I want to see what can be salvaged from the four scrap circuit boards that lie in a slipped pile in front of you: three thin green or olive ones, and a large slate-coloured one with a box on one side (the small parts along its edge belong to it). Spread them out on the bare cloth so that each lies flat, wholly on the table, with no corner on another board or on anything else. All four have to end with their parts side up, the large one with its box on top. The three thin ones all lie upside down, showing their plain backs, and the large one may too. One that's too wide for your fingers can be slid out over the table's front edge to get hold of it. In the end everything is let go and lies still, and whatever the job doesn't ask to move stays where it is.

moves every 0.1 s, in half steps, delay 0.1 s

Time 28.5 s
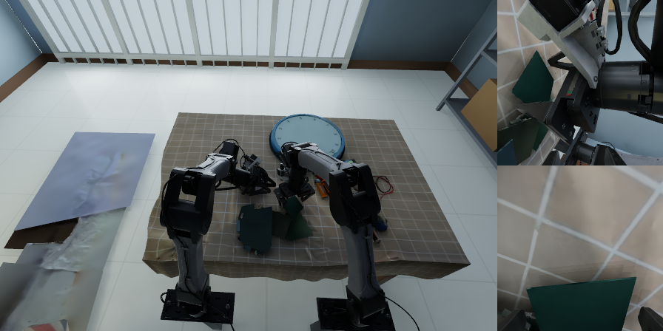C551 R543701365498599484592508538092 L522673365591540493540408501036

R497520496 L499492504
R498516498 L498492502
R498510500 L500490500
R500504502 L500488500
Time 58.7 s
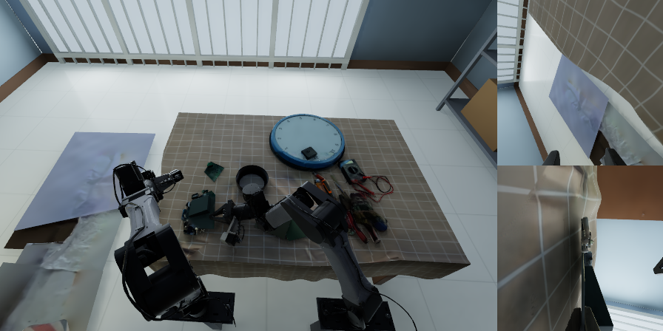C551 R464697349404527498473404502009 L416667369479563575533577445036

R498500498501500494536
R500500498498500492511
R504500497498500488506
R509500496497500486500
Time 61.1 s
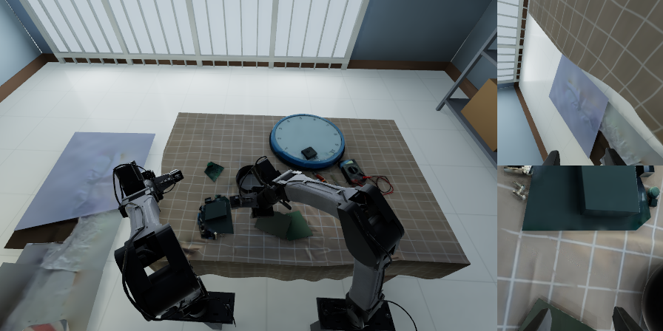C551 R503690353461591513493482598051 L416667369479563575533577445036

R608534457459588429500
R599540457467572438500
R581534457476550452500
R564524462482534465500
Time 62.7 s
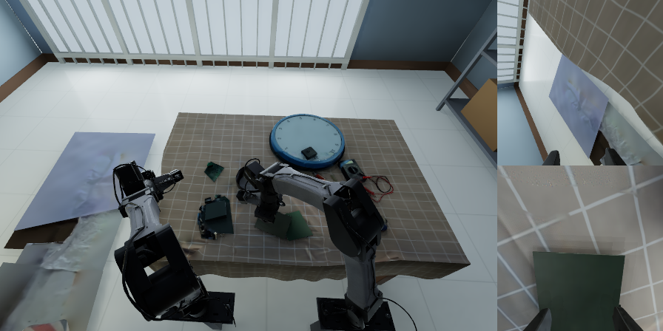C551 R518695349502600505539494592051 L416667369479563575533577445036

R509506492
R505504495
hold
hold
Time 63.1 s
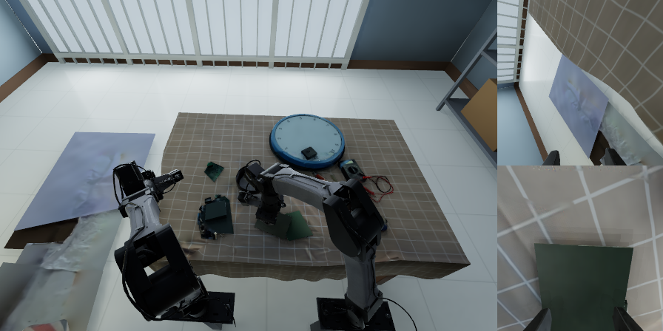C551 R520696348505600503539495592051 L416667369479563575533577445036

hold
hold
R498500502500500502540 L517500494500506502500
R498500502500500500540 L532500487500514502500
R498500502500500502522 L582502471507536505500
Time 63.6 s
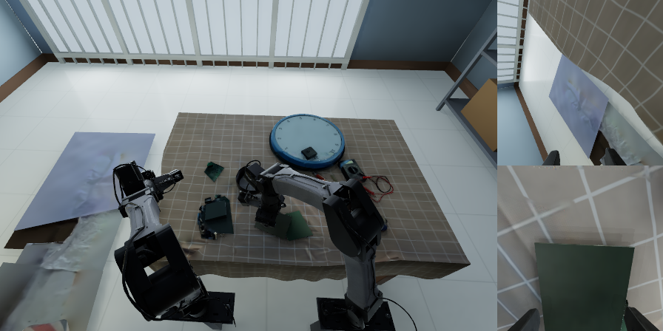C551 R520696348505600503539496592080 L416667369480563575533577445036

L631504452509556506500
R498510502 L674510431514574507500
R500520502 L696508429516584509500
R500534502 L700518421514586509500
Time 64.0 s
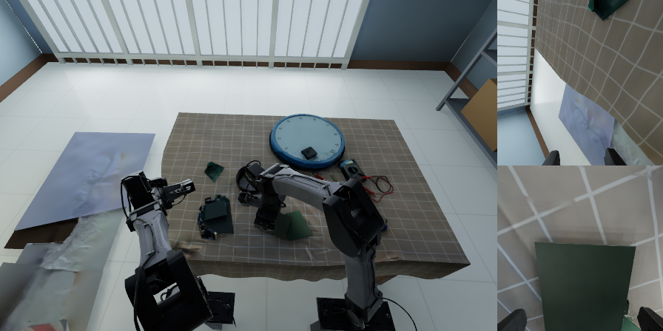C551 R520697347505600502539496592091 L432665363496557582519581445037

R497542507 L701526417512584508500
R494540511 L701530413509586506500
R491532516505500505500 L698534410509586506500
R489522517505500505500 L693538409509584504500
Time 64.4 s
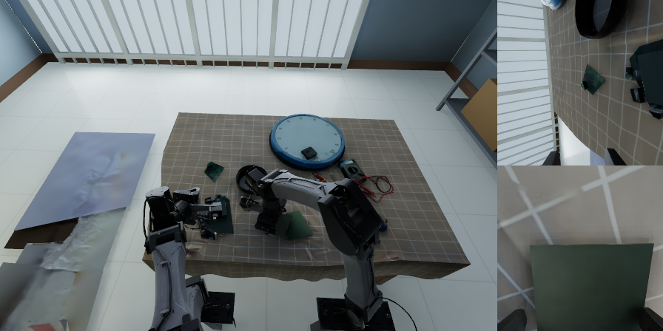C551 R522702346507600501539497592091 L459664354524549584495587451037

R491520514 L687540406511580504500
R494518509 L655540421509566502500
R495518507 L622534438509552502500
R495516507 L568524474507526503500
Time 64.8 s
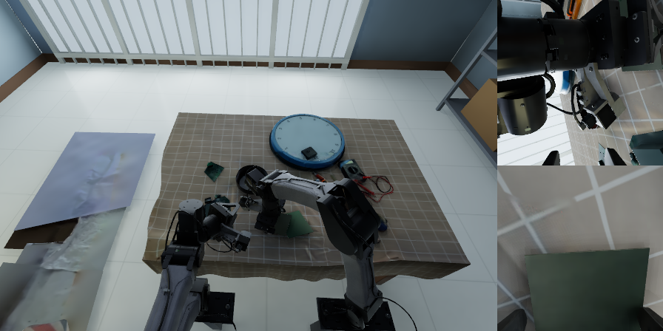C551 R521703347506600503539495592091 L494666339563542565473591468037

R495516507 L536524497505508503500
R495516505 L512524508
R495516505 L504524509
R497516505 L499522506
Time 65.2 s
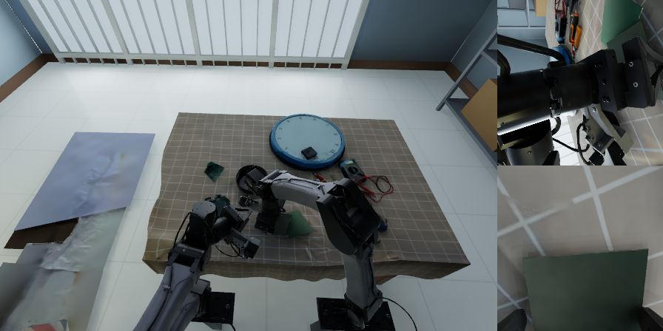C551 R521703348506600503539495592091 L501667337569541560470591473037

R498512500 L498520502
R499510496 L498522498
R500510492 L497522496
R500510492 L497524496
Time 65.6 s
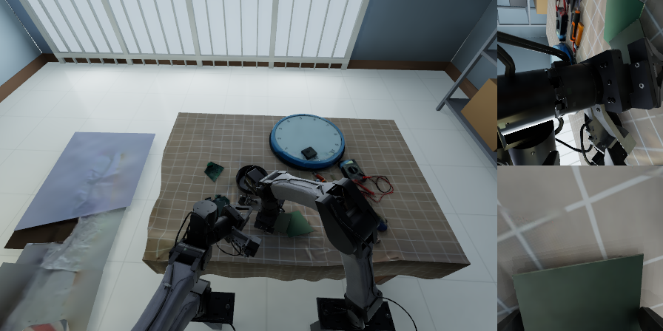C551 R520704349505600505539493592091 L501667338568540561470592474037

R500510492 L497524496
R500508492 L497518496
R500508492 L498506500
R500508492
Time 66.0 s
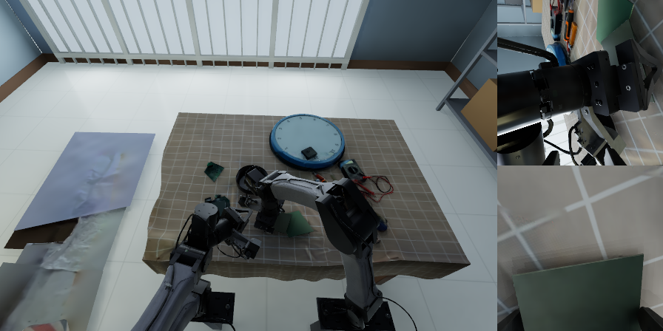C551 R520704349505600505539493592091 L501670337567542561469591472037

R501508494
R500508492
R500508492
R500508492
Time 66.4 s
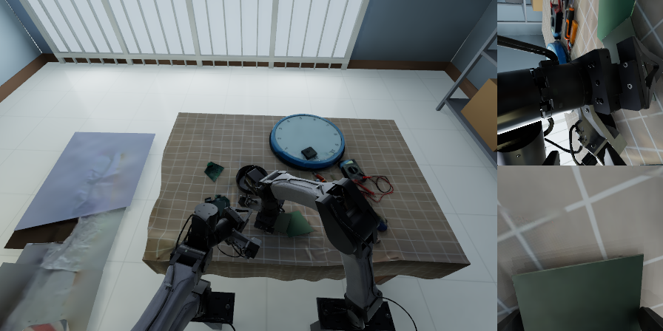C551 R520704349505600505539493592091 L501670338567541562469591472037

R501502494
R501494494
R497480495
R495466497
R491460498
R489454498
R490458500
R492462502
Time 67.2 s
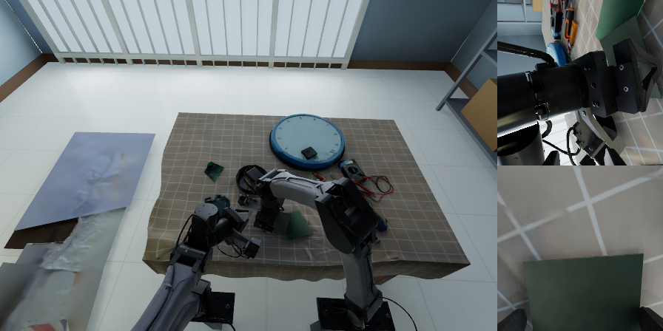C551 R520703349506600504539494592091 L501670338567542562469591472037

R494466501
R494466501
R494466501
R494466501
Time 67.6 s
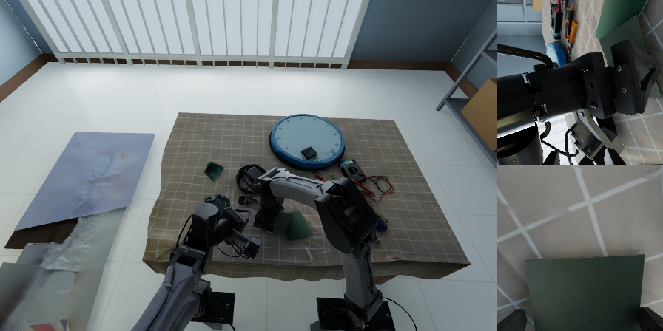C551 R520702349506600503539495592091 L501670338567542562469591472037

R495470503
R495476503
R496482503
R496486503
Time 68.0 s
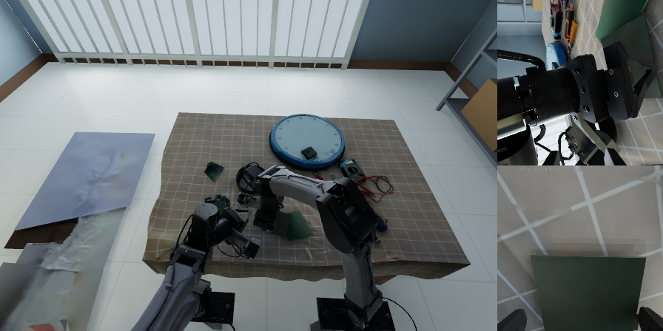C551 R520700349506600502539496592091 L501670338567542562469591472037

R497486505
R497488505
R497488505
R497488505
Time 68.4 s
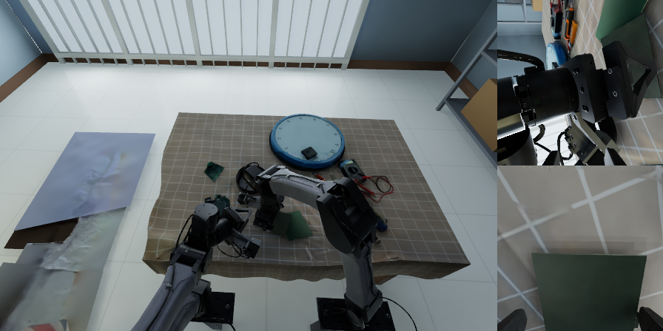C551 R520700348506600501539496592091 L501670338567542562469591472037

R497492505
R498496502
hold
hold
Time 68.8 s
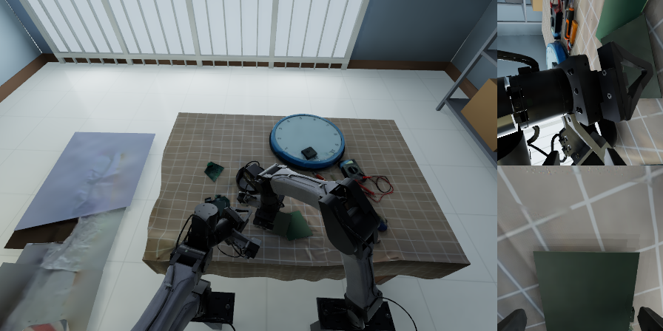C551 R519698349505600503539495592091 L501670338567542562469591472037

hold
R497504507500496500500
R497508513500492500500
R497514513500492500500
R500522508500492500500
R501532504
R503538504
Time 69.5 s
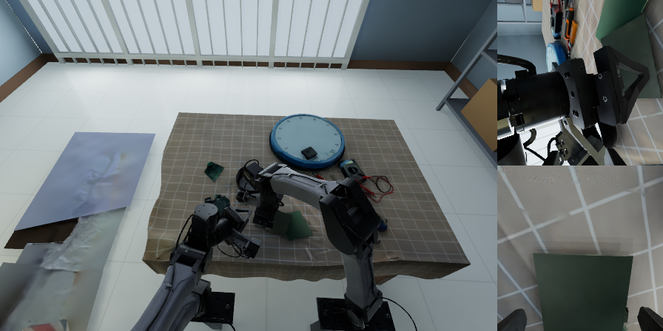C551 R518697350504600504537495593091 L501670338567542562469591472037

R502540498
R504544489495498497500
R505544487495498495500
R508544488495500495500
